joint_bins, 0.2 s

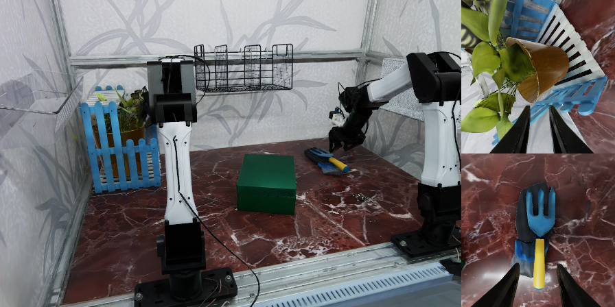R joints -2 107 74 -30 -2 -3, 446 -315 84, 46 1 -89, 3 -100 0, 54. L joints -5 121 116 -52 -36 51, 526 358 222, 49 55 -67, -49 -46 -74, 31. Camera -469 337 530, 88 -23 -40, -26 -97 0

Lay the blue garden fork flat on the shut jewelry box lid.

128 128 128 128 128 128 154 128 128 129 127 128 127 86
